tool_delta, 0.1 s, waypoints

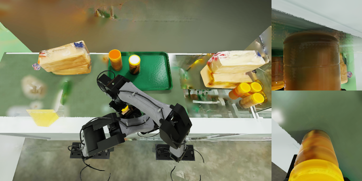R -58 700 204, 1 100 -1, 63 0 77, 58. L -53 746 195, -57 55 61, -74 -2 -67, 53. Camera 813, 2 92 39, 100 -2 0

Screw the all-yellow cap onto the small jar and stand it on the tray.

R497502488499500488460 L501498499503498501459
